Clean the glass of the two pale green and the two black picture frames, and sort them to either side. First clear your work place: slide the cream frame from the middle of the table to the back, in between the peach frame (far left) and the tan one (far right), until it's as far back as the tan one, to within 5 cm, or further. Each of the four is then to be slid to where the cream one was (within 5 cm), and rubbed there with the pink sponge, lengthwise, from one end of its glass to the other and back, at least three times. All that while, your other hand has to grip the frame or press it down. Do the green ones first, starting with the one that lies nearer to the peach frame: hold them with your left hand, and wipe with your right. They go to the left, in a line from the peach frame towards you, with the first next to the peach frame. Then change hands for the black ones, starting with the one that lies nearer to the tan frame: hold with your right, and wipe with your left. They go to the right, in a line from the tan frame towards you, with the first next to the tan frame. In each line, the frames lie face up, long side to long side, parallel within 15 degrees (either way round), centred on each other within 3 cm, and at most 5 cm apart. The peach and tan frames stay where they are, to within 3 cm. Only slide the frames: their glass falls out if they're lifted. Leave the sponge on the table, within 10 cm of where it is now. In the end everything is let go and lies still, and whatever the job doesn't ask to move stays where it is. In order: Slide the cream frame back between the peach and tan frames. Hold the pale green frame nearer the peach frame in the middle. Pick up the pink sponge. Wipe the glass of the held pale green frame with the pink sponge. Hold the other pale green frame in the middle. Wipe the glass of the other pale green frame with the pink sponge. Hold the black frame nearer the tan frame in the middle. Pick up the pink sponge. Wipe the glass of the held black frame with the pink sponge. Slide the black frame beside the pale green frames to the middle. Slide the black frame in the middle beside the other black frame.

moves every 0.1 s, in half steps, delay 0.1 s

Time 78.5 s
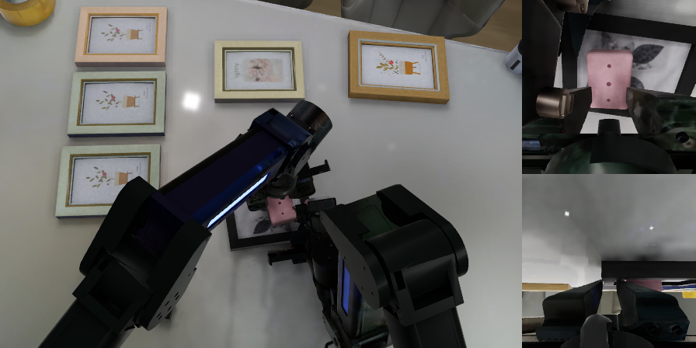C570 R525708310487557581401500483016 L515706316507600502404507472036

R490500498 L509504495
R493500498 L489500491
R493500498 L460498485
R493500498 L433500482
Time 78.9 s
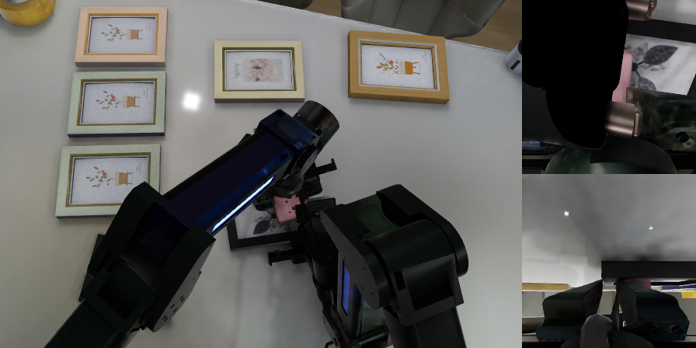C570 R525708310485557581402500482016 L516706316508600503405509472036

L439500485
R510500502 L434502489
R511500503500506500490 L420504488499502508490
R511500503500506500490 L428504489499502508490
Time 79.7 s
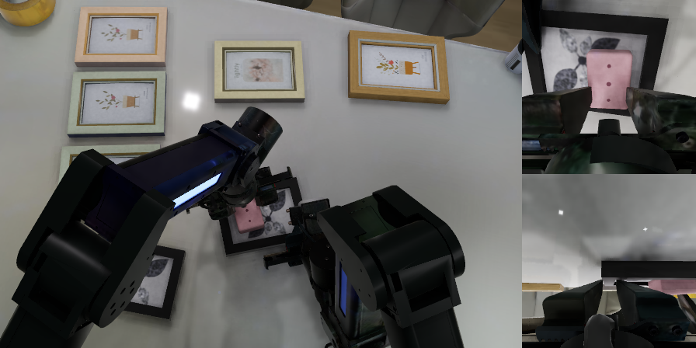C570 R523708310482557580402500478016 L499706312512599502405512472036

R508500503 L528506505499500508490
R507500502 L555504508500500506490
L554504503
R495500497 L562502501
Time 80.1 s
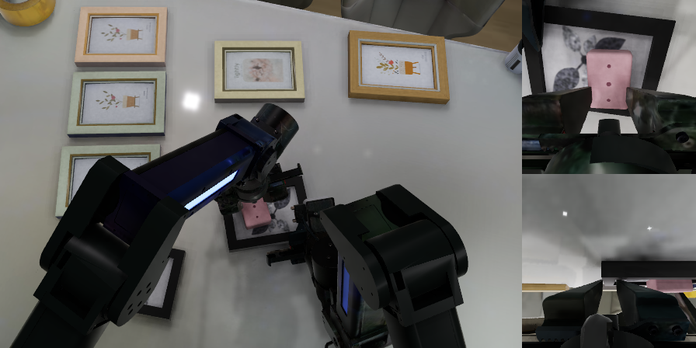C570 R525708310486557581402500482016 L504706314506600502404507472036

R492500497 L575502506
R490500498 L568502504
R489500497500494500490 L558502502
R489500497500494500490 L545504503
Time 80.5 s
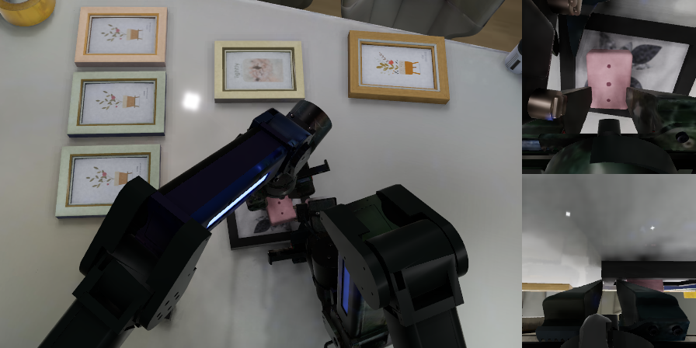C570 R526708311487557581401500484016 L515706316507600502404507472036

R490500498 L509504495
R492500497 L488500489
R492500497 L460498485
R493500498 L433500482
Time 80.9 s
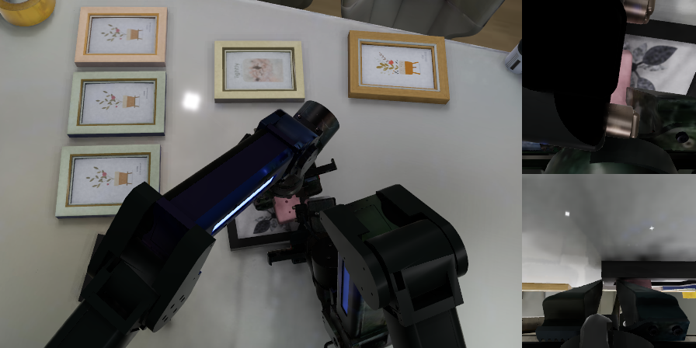C570 R525708310486557581402501482016 L516706316508600503404509472036

L440502486
R511500503 L434502489
R511500503500506500490 L419504487501502507490
R511500503 L426504488499502508490
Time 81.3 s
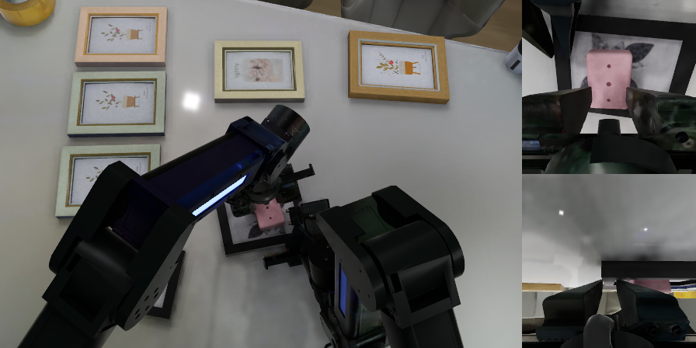C570 R523708310483557580402500479016 L507706313511599502405512472036

R511500503 L438506493498502507490
R508500503 L445506492498502507490
R508500503 L464488492499500508490
R508500503 L478474496498500510490
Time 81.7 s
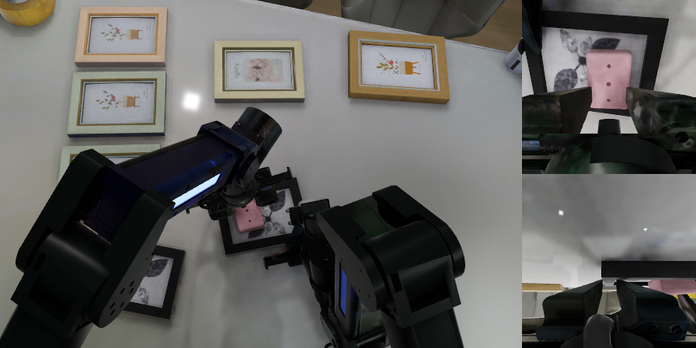C570 R523708310483557580402500478016 L499706312512599502405512473036

R508500503 L472448495498500510490
R508500503 L465424494
R507500502 L470440497
L483472499
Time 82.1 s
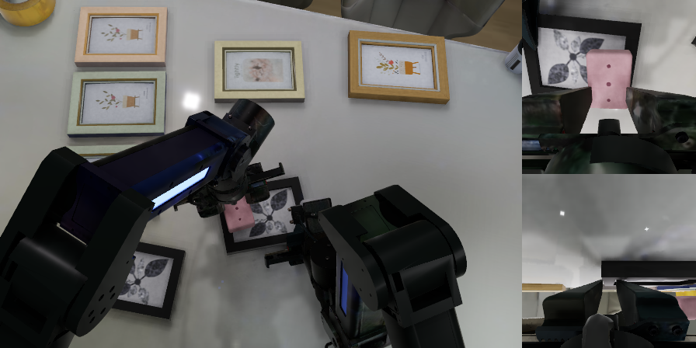C570 R523708310484557580402500480016 L495697312509600502405510472036

L492496494
L495496494
L497494497
L500494500
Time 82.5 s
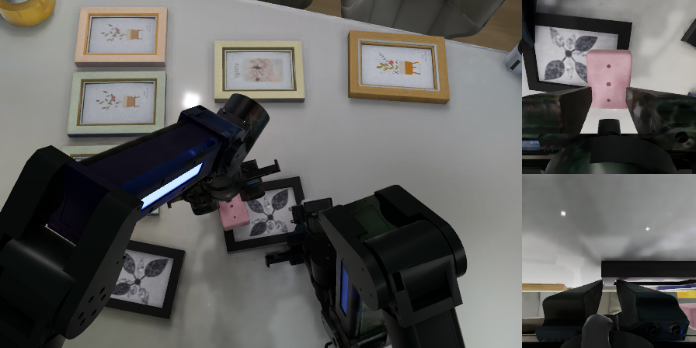C570 R524708310484557580402500481016 L493696311508600501404508472036

L501496501
hold
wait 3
R502496506501500499490 L494496505500504500490
R505492512504500499490 L490492509500508500490
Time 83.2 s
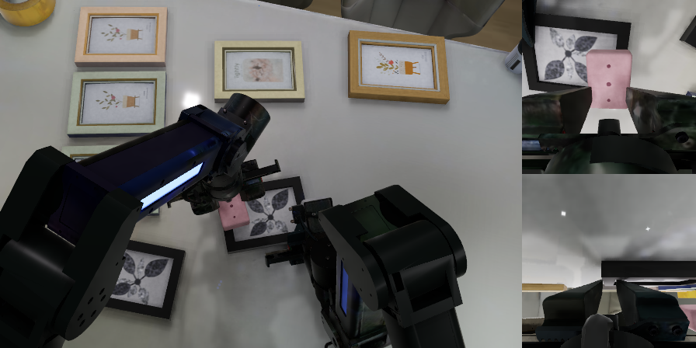C570 R524708310484557580402500481016 L493695311508600501404508473036

R520490522 L485488513500510500490
R536488532506502500490 L485488513500512500490
R550488538 L487488512500512500490
R551488543504502502490 L488490511500512500490
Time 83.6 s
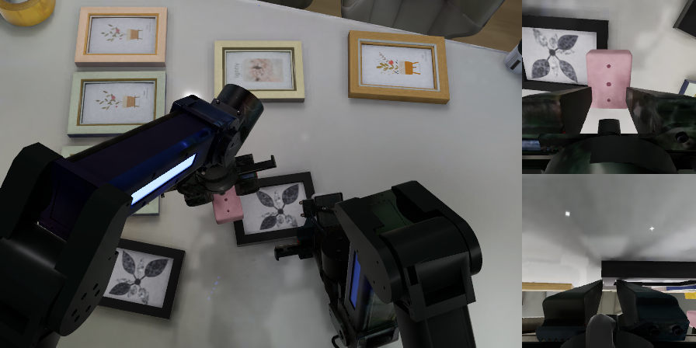C570 R530708313487557581401501484016 L491693313507600501403507479036

R554488546504502502490 L487488512499512499490
R554488546504502502490 L488488513499512499490
R555488544505500503490 L487488512499512499490
R555488544507500502490 L490490509499512499490
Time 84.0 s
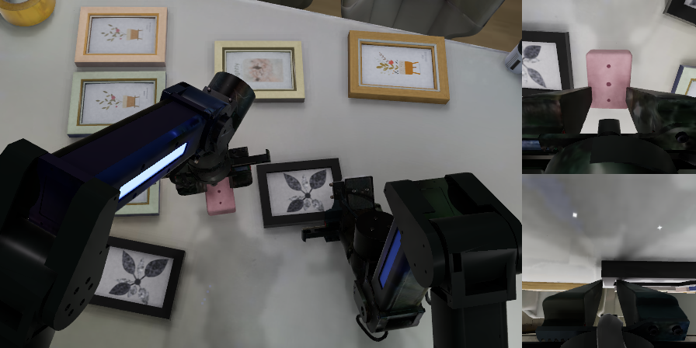C570 R542708320492558581401501489016 L488691316507600501401507486036

R554488546507500502490 L488492508499512499490
R552488547506500500490 L488490511499512499490
R554488546504502502490 L488490511497512497490
R555490544504502502490 L488492511497512497490
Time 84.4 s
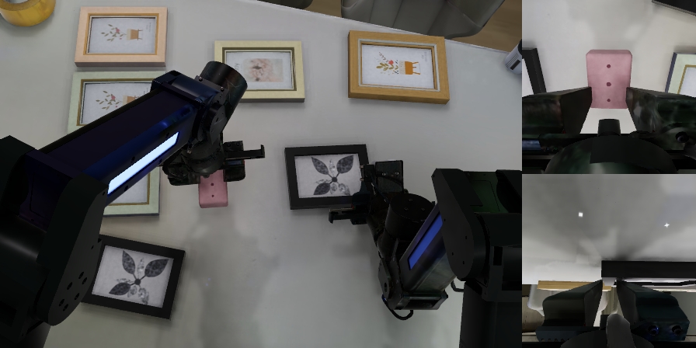C570 R554708327495557582400501493016 L486689318507600501400507493036

R558490545504502502490 L490494509497512497490
R557490546504502502490 L488496508499512499490
R555490544504502502490 L488496508497512500490
R555490544506500500490 L488494508496512498490
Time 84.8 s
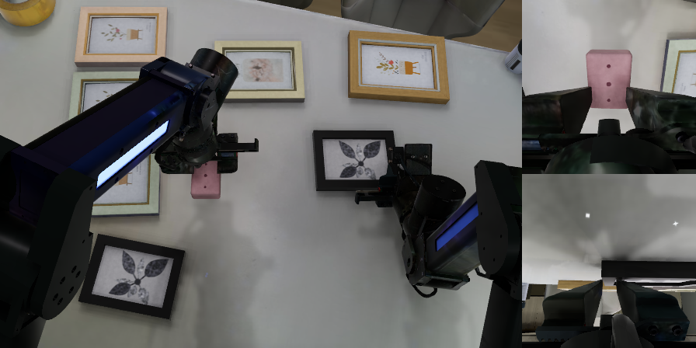C570 R566708334499557582400501498016 L483686321507600501400507501036

R555490544506500500490 L490494506497512497490
R553490541506500500490 L491498505497510497490
R535492530 L496500504497508497490
R528492526504500502490 L497500503497506497490
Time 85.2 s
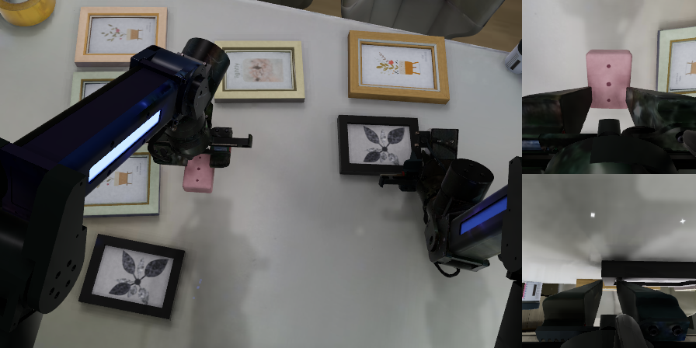C570 R577708341502557582400502502016 L481684323507600500401507507036

R524492524 L496502501496506498490
R526492523503500500490 L496502501496506498490
R523492520 L497502500
R515494516503500500490 L499504499
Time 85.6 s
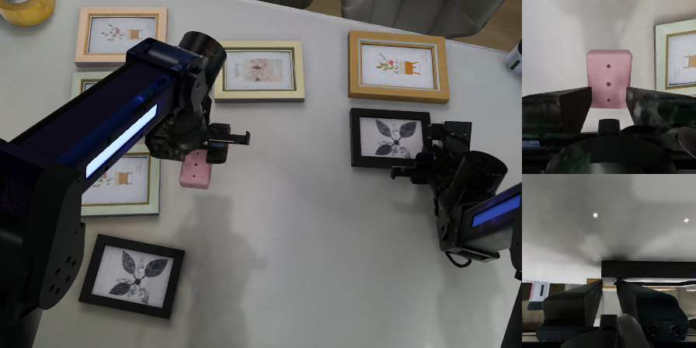C570 R582708344504557582400502504016 L480684324507600499401507511036

R512494513 L500502500499502499490
R512494511501500501490 L499502501
R516494509 L497502503497504497490
R518496508500502500490 L497502503
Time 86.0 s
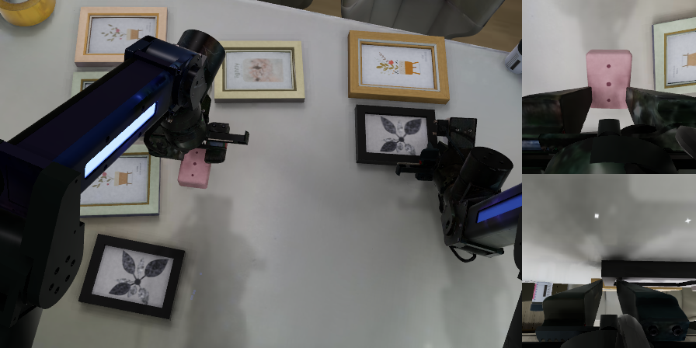C570 R585708345505558581400502504016 L480683324507600499401507512036

R518496508 L496502501497504497490
R514496509 L499504499
R509496508 L501504499
R505496506 L503506497
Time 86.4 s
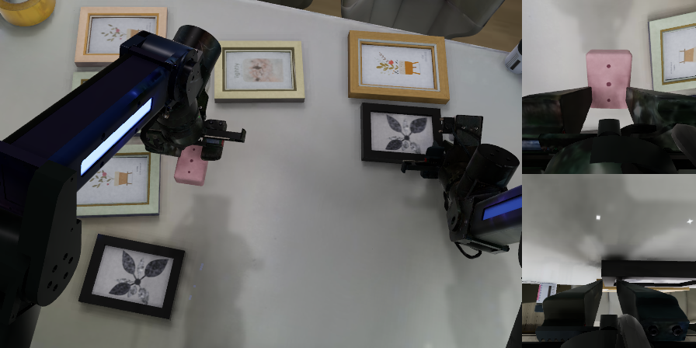C570 R587708346506559581400502506016 L479682325507600499401507515036

R502496506 L503506497
R501496504 L503506497
R501496504 L503506497
R501498504 L501504499
